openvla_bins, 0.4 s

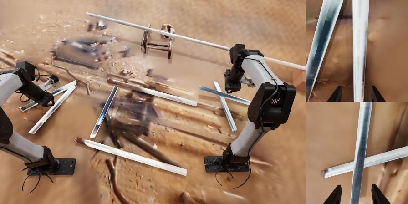R 388 -72 908, 12 42 90, -15 90 -40, 46. L -522 1 889, 0 39 92, 87 45 -19, 41. Camera 864, 2 -47 -88

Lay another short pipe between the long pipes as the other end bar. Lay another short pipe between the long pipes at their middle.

133 128 135 128 131 136 123 128 128 128 128 128 128 112
